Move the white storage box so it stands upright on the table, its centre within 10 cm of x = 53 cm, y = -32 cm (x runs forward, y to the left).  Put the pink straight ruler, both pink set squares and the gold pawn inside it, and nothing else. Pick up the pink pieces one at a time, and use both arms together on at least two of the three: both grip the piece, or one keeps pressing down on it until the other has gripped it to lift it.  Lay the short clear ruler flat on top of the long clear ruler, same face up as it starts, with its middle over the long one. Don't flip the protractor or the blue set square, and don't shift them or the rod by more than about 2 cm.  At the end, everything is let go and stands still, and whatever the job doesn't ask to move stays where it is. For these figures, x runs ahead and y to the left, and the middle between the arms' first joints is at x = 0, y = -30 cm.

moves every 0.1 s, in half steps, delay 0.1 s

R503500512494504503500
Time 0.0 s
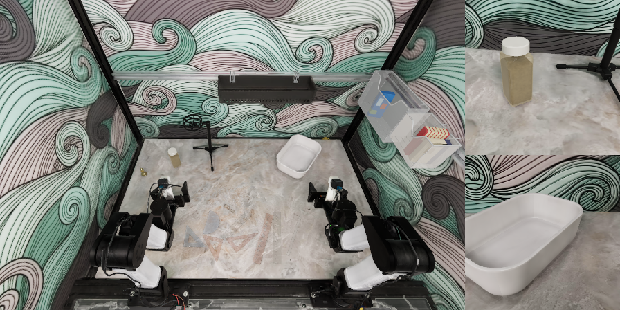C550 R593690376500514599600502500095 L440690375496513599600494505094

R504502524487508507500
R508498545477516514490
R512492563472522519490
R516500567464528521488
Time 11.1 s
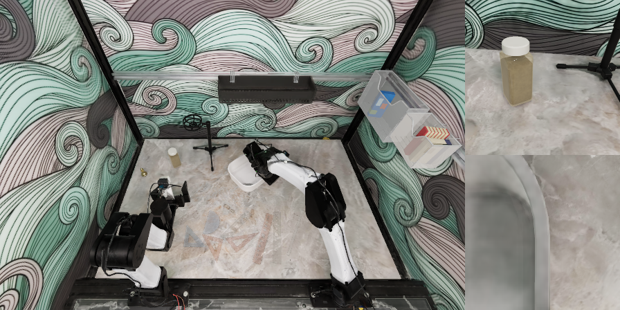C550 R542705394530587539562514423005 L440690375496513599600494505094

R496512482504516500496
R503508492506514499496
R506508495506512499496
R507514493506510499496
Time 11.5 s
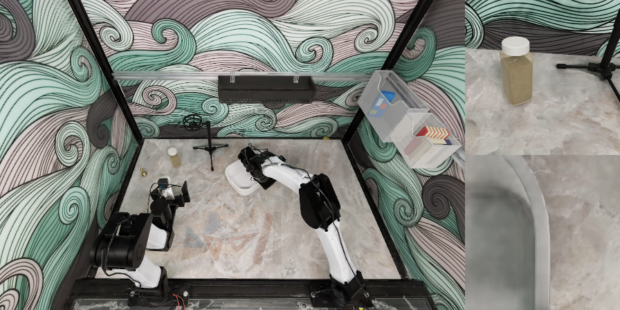C550 R540708391532587537559513420005 L440690375496513599600494505094

R507520491504510498496
R507520491504508498496
R505514493504508500496
R505512493504508498496
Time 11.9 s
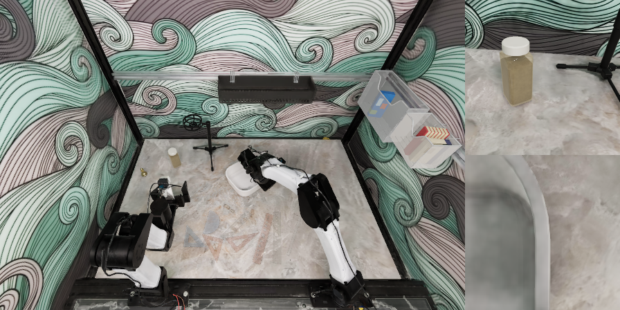C550 R540712391532587537558513420005 L440690375496513599600494505094

R507512491502506498496
R507510489502506496496
R509510487500506496496
R511508485499506494496
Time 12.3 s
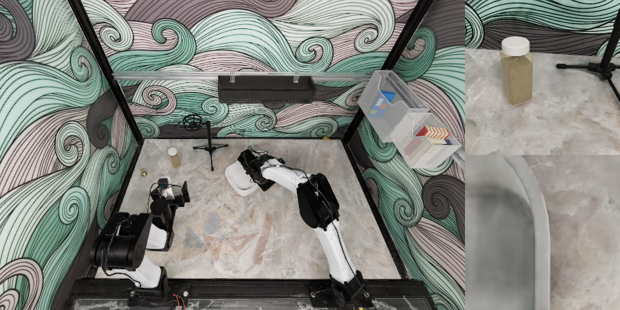C550 R539712392531587539558515420005 L440690375496513599600494505094

R511508485497506494496
R511508485497506494496
R511508485497506494496
R511506485497506494496
R511506485497506494496
R511506485497504494496
R511506487497504494496
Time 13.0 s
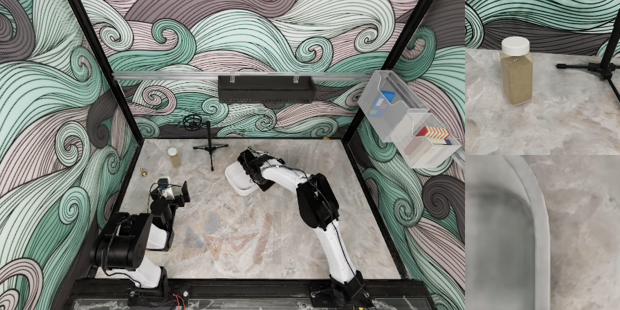C550 R539713392531587539557515419005 L440690375496513599600494505094

R511506487497504494496
R513506487497504494496
R513506485497504494496
R513506487497504494496
R513506485497504494496
R513506485497504494496
R513506487497504494496
R513506487497504494496
R513506487497504494496
R513506487497504494496
R513506487497504494496
R513506487497502494496
R511504489497502494496
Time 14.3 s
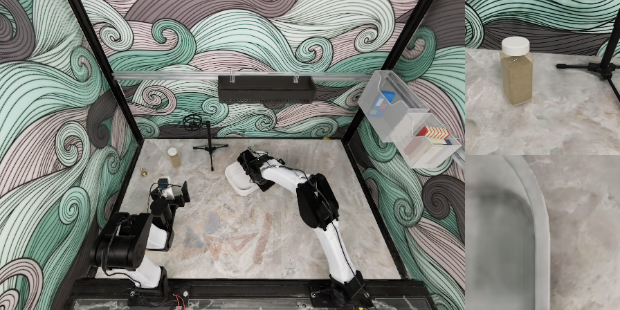C550 R539713392532587539556516418005 L440690375496513599600494505094

R511502491497500494496
R509500491497500494496
R509500491497500494496
R509500491497500494532
R509500491497500494532
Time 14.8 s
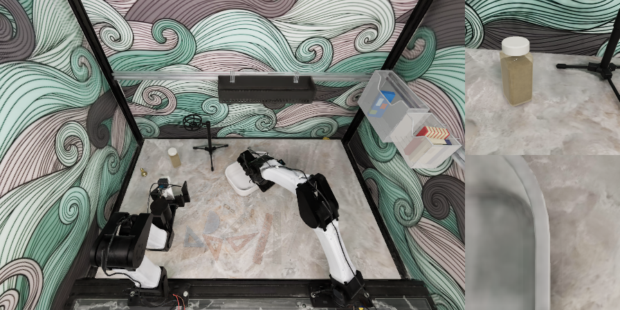C550 R539713392532586539555516418010 L440690375496513599600494505094

R507500491496500496522
R503498492
R497452490
R493406491
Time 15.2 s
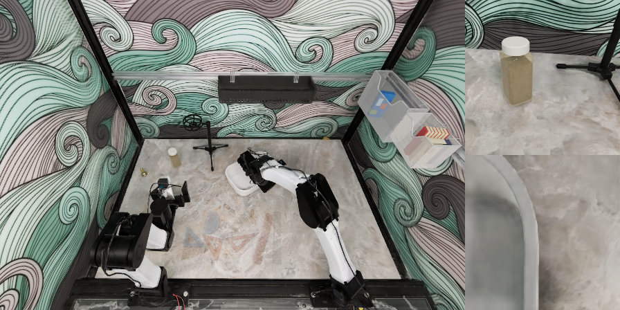C550 R541713391535586538555514418036 L440690375496513599600494505094

R487380485498492502500
R482374478500486502500
R489408463494472497500
R489428463491460495500
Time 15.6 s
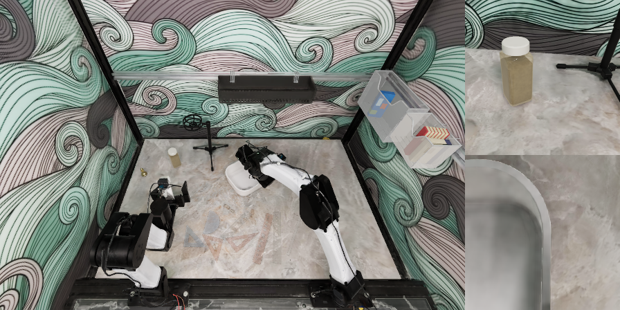C550 R539702390535586538558512419036 L440690375496513599600494505094

R487446467492452497500
R487464465490448497500
R477472470492444499500
R467474473492442503500
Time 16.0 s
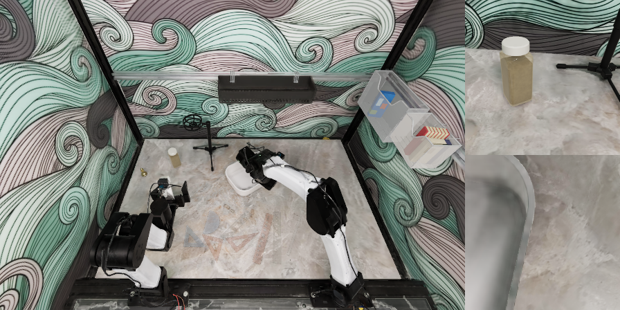C550 R540698383534586538574501432036 L440690375496513599600494505094

R461472473492440505500
R461470473493440507500
R461470473493442507500
R459472473493442507500
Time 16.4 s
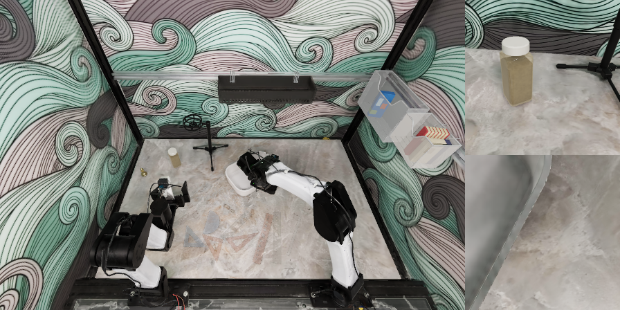C550 R539699377529587540589492454036 L440690375496513599600494505094

R459474473493440507505
R459476471493440507505
R459474470493440507500
R457472472493440507500
